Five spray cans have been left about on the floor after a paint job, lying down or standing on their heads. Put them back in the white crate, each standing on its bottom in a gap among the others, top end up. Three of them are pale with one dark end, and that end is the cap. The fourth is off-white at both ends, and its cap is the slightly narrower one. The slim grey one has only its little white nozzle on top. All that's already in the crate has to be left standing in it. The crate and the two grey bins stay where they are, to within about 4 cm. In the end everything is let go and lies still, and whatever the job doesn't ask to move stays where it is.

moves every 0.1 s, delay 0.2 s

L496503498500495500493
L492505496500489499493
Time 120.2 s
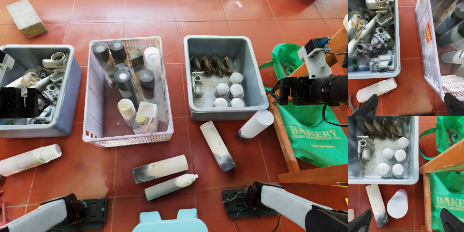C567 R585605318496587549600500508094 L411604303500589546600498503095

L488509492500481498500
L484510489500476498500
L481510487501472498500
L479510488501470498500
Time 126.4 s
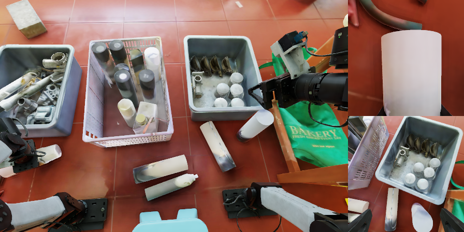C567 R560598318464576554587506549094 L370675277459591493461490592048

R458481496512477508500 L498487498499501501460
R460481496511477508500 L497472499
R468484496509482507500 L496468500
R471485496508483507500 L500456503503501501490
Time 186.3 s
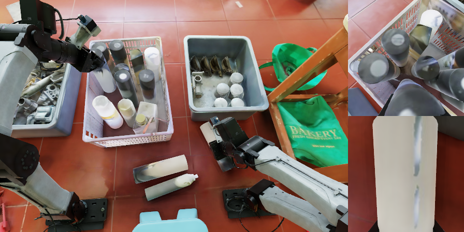C567 R550679296486595529592501540046 L441628355541579546577497436046

R493451493500503504490 L507512500
R490448493498504505490 L507507498
R493464492497504504490 L507506495
R492468487493506506490 L507503493
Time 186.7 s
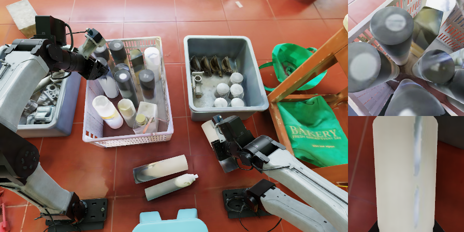C567 R549669295484594530592503539046 L441634356541579547577498436046

R487467485490507508490 L507500492
R481459487490508511490 L507501491497500499490
R475455489489510514490 L507501490497500499516
R474459487486511515490 L507501490496500499516
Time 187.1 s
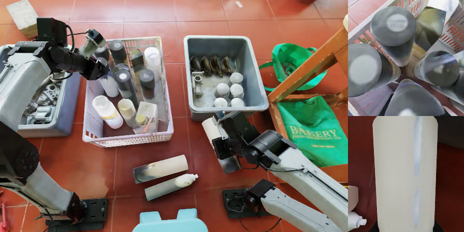C567 R545656292479594526594511533046 L441635357541578548577500436046

R480470486486510512490 L507501490496500499515
R478470487485510512490 L507506488494500499500
R475467489484511513490 L507510487492500499500
R477471492487509512490 L507511486492500499500
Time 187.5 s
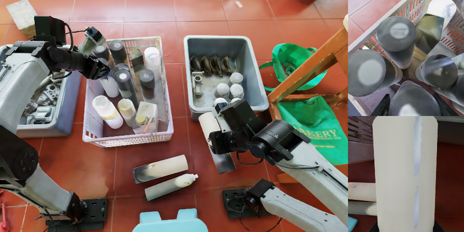C567 R538646291470593519594526521046 L441633358541576551577502436061

R474468494487509514490 L507511486492500498500
R473466493485510514490 L507511486492500498500
R476470494487508512490 L507511485491500499500
R473465495486509514490 L502497480491500498500
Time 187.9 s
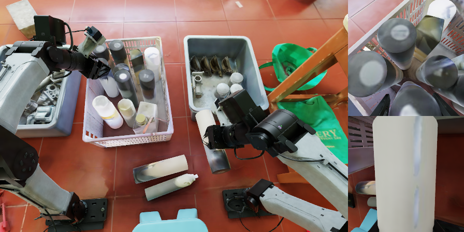C567 R532638290462592512592538508046 L441633358541575552577503436061

R471463493484510516490 L498482475491500498500
R466456495481512518490 L502463464493500499500
R463452497481512519490 L508450453496501500500
R464451497480512519490 L520453440498501502500
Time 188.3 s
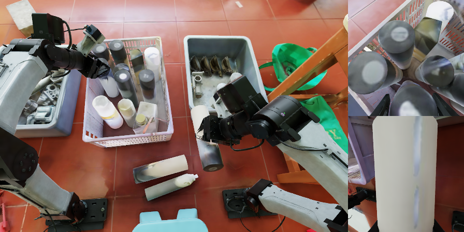C567 R525630291453588507588547495046 L441629357541576551577503436061

R464451496479512519490 L530462435500502504500
R469457494481510517490 L535482439498501504533
R474462493483508515490 L531500446495500504533
R477466493485506514490 L523511456494498504518
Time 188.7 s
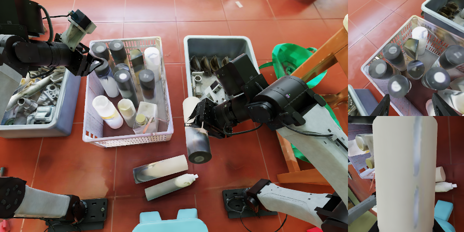C567 R515617294440580501577559475046 L446606343541568560575513435069

R482472494488504511490 L514517470493496503500
R484474495490503510490 L514513470496496503500
R485475495491502510490 L516509468498497503500
R484474495491502510490 L521506463500498504500
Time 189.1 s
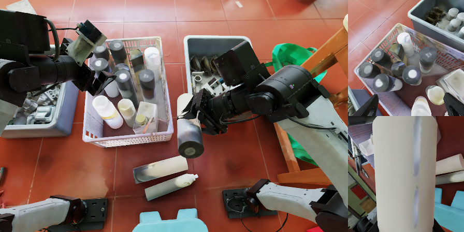C567 R510609294432573498568562461046 L456601330540566563573519434094

R486476495493501509490 L516506470499497503500
R489481495495499508490 L514507471500497503500
R492485494497498506490 L513511471500496504500
R493487494498498505490 L517512466501497504500
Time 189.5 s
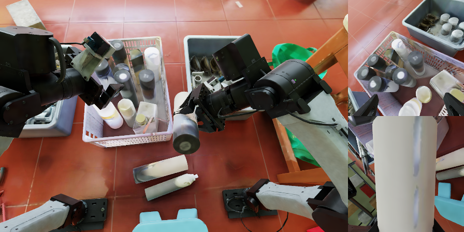C567 R507605295428570496563562454046 L463596320542560568571526434094

R493488495498498505490 L513511472500497504500
R494488495499497505490 L510509474501496504500
R494488495499497505490 L511511473502496504500
R494488495499497505490 L515513467503497505500
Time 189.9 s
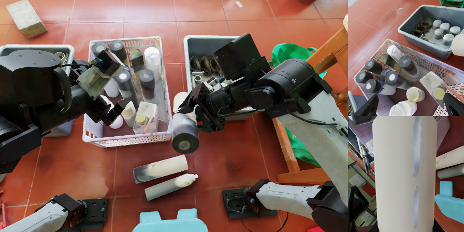C567 R507605295428570496563562453046 L470593310544555571569531434094

R494488495499497505490 L509514474501496504500
R494488496499497505490 L506510477503495504500
R494488496500497505490 L507511476504495504500
R494488496500497505490 L511513472505497505500
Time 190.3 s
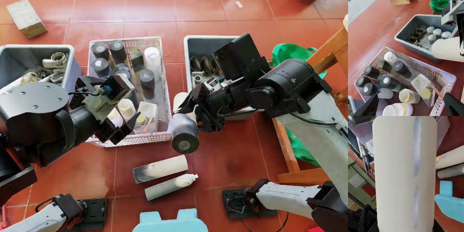C567 R507605295428570496563562453046 L476590299547548574566536435094

R494488495500497505490 L511511469507497505500
R494488495500497505490 L509508471509496504500
R494488495500497505490 L508509475508495505500
R494488496500497505490 L507509476509494505500
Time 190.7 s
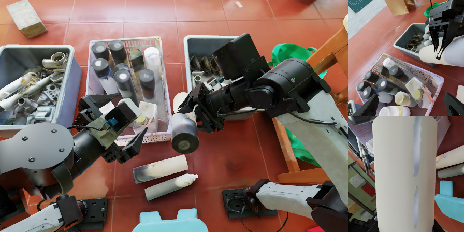C567 R507605295428570495563562453046 L483588286552539576563543435094

R494488495500497505490 L508508475510494505500
R495489496500497505490 L507510476510495505500
R496491496500498504490 L507508475511494504500
R496491497500498504490 L508506474512494504500
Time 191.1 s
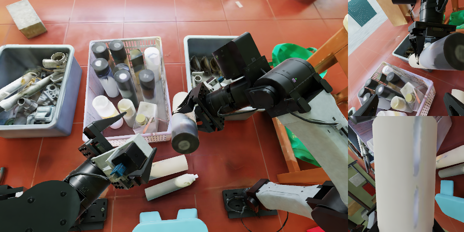C567 R507605294428569495562562453046 L488586276555531577561548437094

R496491497500498504490 L512504469513495504500
R496491497500498504490 L507508482510494505500
R496491497500498504490 L511509484511493505500
R496491497500498504490 L516508483513493506500
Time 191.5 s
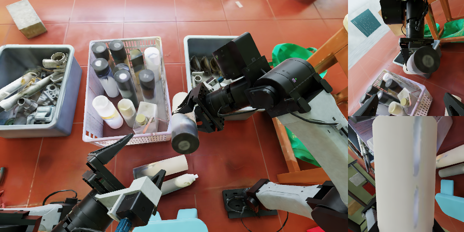C567 R507604294427568495562563453046 L494583263559519578561553441094

R496492497500498503490 L521507477514496506500
R497492498500498503490 L521511493511496507500
R497493498 L516512510508495507500
R497495498 L514512519505495507500
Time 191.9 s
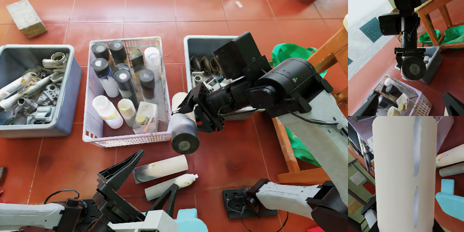C567 R506604294427568494562563453046 L499582257558511580562557447094

R498496498 L514514516504497508500
R498496498 L516519510503500509500
R498496498 L515521507502502510500
R498496499 L514522507502502510500
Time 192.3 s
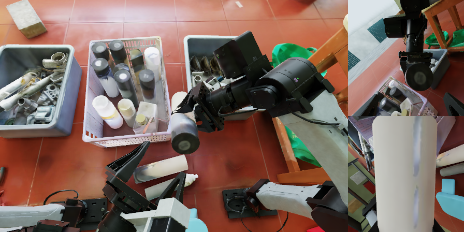C567 R506603294426567494562564454046 L502580263554507584567557453094

R498496499 L513523506502501510500
R498497499 L513524505501501510500
R499497499 L513525505501501511500
R499498499 L512525506501501511500
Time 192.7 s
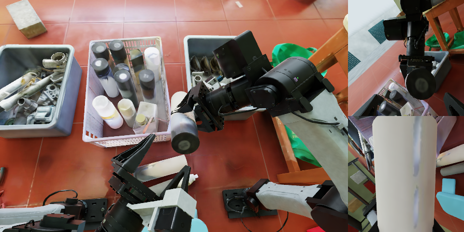C567 R506603294426567494561564454046 L504579266554506584567557453094

R499498499 L510523503501501510500
R499498499 L508523501501501510500
R499498499 L508524499500500510500
R499498499 L507525499500500511500
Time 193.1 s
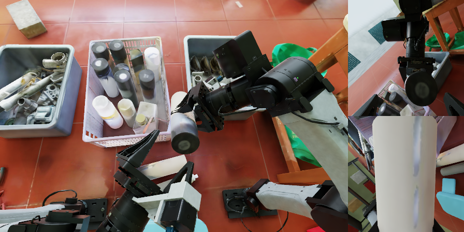C567 R506603294426567494561564454046 L505579267555505584567557452094

R499498499 L506525500500500511500
R499498499 L506524500500500511500
L505524500500500511500
L505524500500500511500
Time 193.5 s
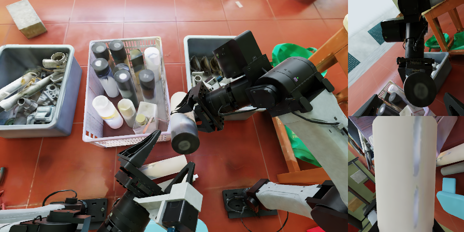C567 R506602293425566493561564454046 L505580267555506583567557452094

L505524500500499511500
L505524500500499511500
L505524500500499511500
L505524500500499511500
L504524500500499510500
L504521500500500509500
L501516500500500507500
L500512500500500505500
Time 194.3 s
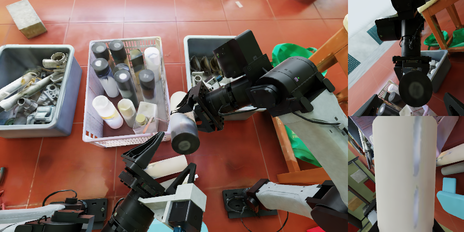C567 R505602293425566493561564454046 L506582267555508583564560452094

L500512500500500505500
L500512500500500505500
L500512500500500505500
L500512500500500505500
L500512500500500505500
L500509500500500504500
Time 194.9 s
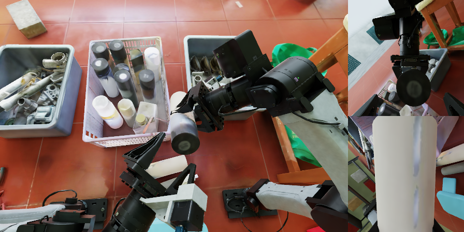C567 R505602293425566493561564454046 L507583267555509583563561452094

L500506500
L500503500
hold
hold
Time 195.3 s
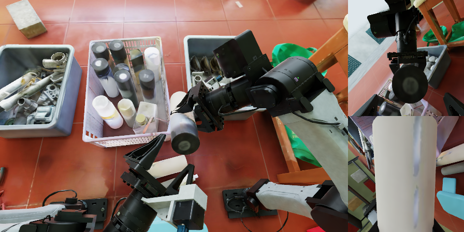C567 R505602293425566493561564454046 L506585267554510583561563452094

hold
hold
L505502509500500500486
L510503517500500500486
L513503522500500499492
